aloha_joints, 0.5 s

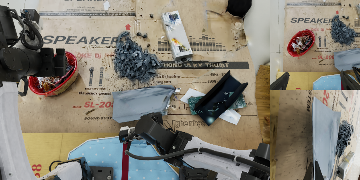R joints 61 77 22 5 20 -53, 199 15 54, 60 37 -72, 73 14 67, 2. L joints 13 77 98 -83 7 12, 279 267 335, 49 1 -87, 0 -100 -1, 92. Camera 3 2 854, 35 6 -93, 2 -100 -5
[0.231, 1.343, 1.708, -1.440, 0.116, 0.213, 1.00, 1.057, 1.346, 0.389, 0.091, 0.351, -0.924, 0.03]

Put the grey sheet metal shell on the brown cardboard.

[0.231, 1.343, 1.708, -1.440, 0.116, 0.213, 1.00, 1.080, 1.475, 0.355, 0.255, 0.365, -0.905, 0.00]
